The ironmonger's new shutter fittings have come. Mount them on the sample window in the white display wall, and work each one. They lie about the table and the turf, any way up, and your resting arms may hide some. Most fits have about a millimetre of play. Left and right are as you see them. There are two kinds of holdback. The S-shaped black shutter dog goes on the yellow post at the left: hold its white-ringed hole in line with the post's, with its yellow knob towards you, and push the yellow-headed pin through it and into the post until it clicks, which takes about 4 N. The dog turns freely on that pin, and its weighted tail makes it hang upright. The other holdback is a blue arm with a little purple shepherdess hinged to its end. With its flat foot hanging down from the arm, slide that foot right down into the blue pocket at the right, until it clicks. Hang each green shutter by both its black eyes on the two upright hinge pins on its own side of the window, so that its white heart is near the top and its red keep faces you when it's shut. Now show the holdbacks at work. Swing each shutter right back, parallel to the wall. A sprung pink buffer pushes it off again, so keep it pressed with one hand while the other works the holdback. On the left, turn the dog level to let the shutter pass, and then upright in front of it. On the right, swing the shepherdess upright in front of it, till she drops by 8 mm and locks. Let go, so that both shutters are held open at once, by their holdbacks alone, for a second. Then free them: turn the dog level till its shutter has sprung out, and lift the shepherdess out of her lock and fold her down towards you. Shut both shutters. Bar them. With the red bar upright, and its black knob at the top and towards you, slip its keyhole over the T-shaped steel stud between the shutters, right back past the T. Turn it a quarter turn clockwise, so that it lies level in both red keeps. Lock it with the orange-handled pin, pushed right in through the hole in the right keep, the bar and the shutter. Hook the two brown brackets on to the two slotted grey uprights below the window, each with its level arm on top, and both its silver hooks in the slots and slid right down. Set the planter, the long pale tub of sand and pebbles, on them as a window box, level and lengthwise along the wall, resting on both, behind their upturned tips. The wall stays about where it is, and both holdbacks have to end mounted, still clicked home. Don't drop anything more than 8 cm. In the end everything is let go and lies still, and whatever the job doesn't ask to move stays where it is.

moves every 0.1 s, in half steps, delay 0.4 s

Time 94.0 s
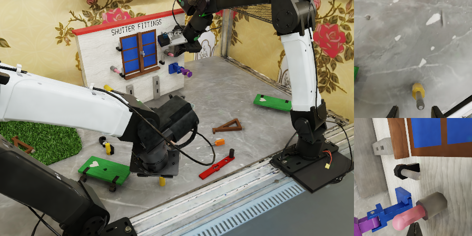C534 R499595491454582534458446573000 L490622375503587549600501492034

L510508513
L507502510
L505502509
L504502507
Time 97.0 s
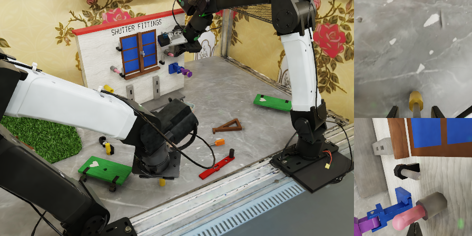C534 R499595491454582534458446573000 L491624375505587549599500489034

L483474488501494504500
L483486497501494504500
L490486501503496503500
L494484503504496502500
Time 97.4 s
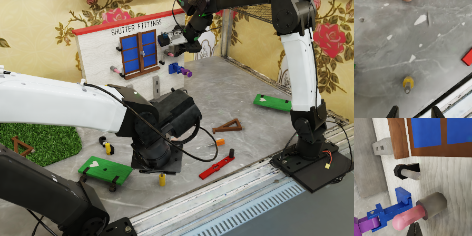C534 R499595491454582534458446573000 L493615371508587549599498488034

L497484503506496500500
L497482503506496500500
L497482506506496500500
L497482506506496500500
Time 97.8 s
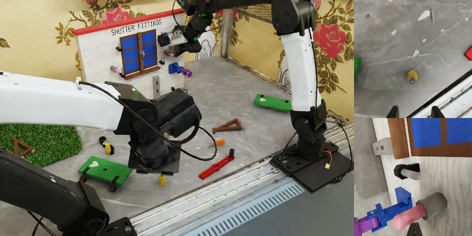C534 R499595491454582534458446573000 L491616370506588547599499489034

L497482506506496500500
L497482506506496500500
L497482506506496500500
L498482507507496499500
L497482508506498497500
L497484508504502496500
L498486507
L498488504
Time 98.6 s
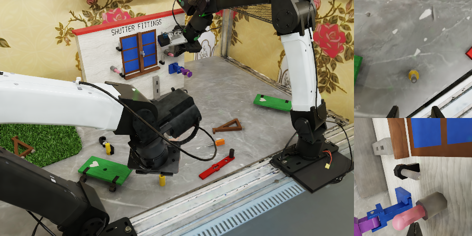C534 R499595491454582534458446573000 L491616370505588547599500489034

L501492501
L501494501
L501494501
L501494501
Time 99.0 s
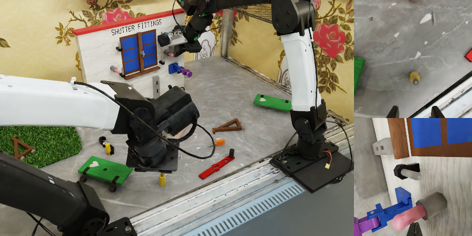C534 R499595491454582534458446573000 L490614371506587549599499489034

L503494500
L503494500
L503494500
L503494500
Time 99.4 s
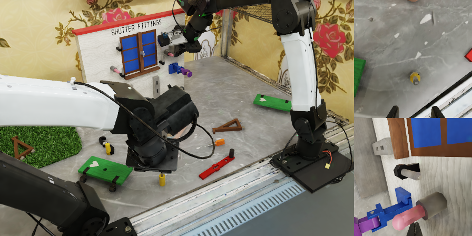C534 R499595491454582534458446573000 L490614371506587549599499488034

L503494500
L503494500
L503494500
L504514510
L505528520501500501500
L505532520
L505540517
L505538517
L505532514
L505530511
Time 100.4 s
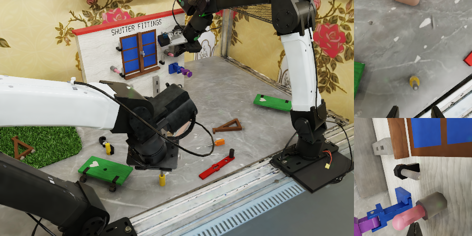C534 R499595491454582534458446573000 L491616373506587549599499489034

L505528511
L504528510
L503530509
L501528507
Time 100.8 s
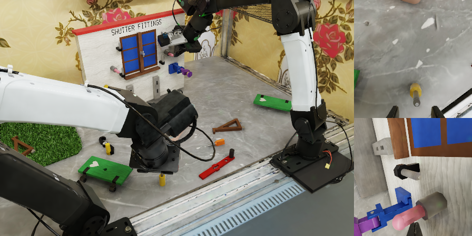C534 R499595491454582534458446573000 L491620375506587550599500489034

L500528508
L500524506
L500520503
L499516499
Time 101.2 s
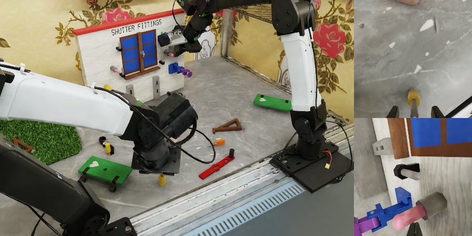C534 R499595491454582534458446573000 L492622377506587550599500489034

L497516497
L496516496
L496516496
L496516496
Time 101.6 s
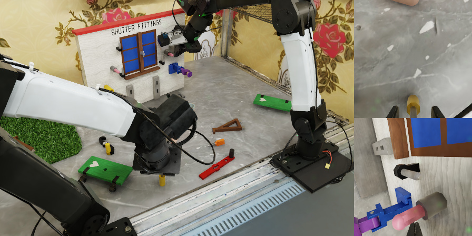C534 R499595491454582534458446573000 L492623378507586550599499488034

L496516496
L494516494
L494516494
L494516494
L494516494
L494516494
L496512496
L499508499
hold
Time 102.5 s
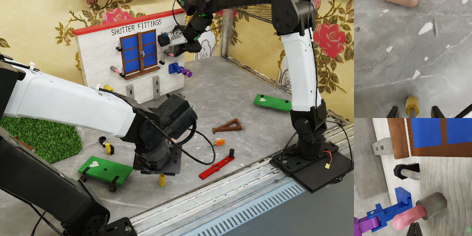C534 R499595491454582534458446573000 L492624378507586550599499488034

hold
hold
hold
L499486490
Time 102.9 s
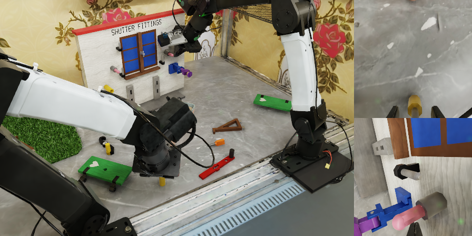C534 R499595491454582534458446573000 L492625378506587549599500488034

L499468479
L498452472
L499438470
L494436473
L487440471
